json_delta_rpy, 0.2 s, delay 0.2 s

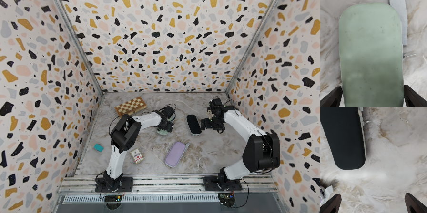R 296 -271 121, 16 1 -99, 0 -100 -1, 91. L 363 17 36, 34 -12 -93, -36 -93 -1, 87. Camera -145 62 870, 64 -2 -77, -1 -100 1

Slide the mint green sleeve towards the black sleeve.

{"left": {"position": {"x": 0.4, "y": 0.3, "z": 0.0}, "rotation": {"roll": 0.0, "pitch": 0.0, "yaw": 0.1}, "grip": 0.49}}
